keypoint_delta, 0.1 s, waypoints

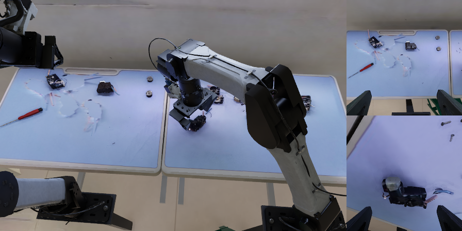R 43 678 359, 14 98 -15, 71 1 70, 92. L -322 415 379, 5 88 47, 100 -2 -7, 92. Camera 727, -4 88 48, 100 4 0

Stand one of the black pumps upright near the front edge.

R497524503506499494508497492 L500500500
